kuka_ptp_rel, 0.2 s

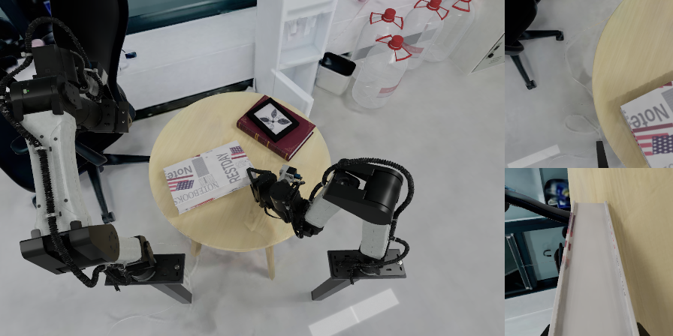R joints 61 108 25 65 25 100, 258 11 65, 78 55 -28, -26 -13 -96, 40. L joints 13 77 98 -83 7 12, 277 352 312, 49 -2 -87, -2 -100 1, 94. Camera -181 39 899, 49 -3 -87, -3 -100 2

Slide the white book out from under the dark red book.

R: PTP_REL {A1 0.12, A2 0.33, A3 -0.03, A4 0.35, A5 0.00, A6 0.10}
R: GRIP(0.0)
L: GRIP(93.8)
